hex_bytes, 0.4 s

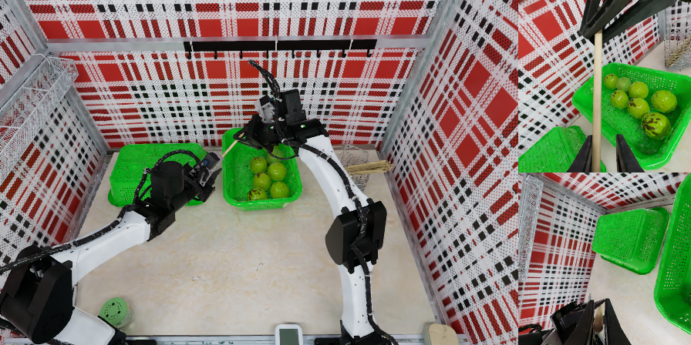R -63 575 607, -82 44 35, 54 81 23, 8. L -132 642 548, 51 26 82, 72 39 -57, 20. Camera 903, -1 77 64, 100 1 0

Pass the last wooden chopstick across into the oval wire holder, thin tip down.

88A88A60070D8A6715FFF86F7D86EF81D7D67E4C25
